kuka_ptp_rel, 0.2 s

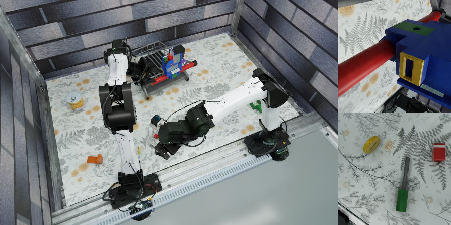R joints 87 110 88 -43 23 50, 91 146 115, 40 36 -84, 54 -84 -11, 93. L joints -14 108 98 -61 52 -28, 364 74 207, -1 -81 -59, 10 -59 80, 50. Camera -344 303 955, 55 -22 -81, -38 -92 0

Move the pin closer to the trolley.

R: PTP_REL {A1 0.12, A2 1.39, A3 -0.31, A4 0.84, A5 -0.42, A6 0.26}
R: GRIP(94.0)
L: GRIP(49.8)
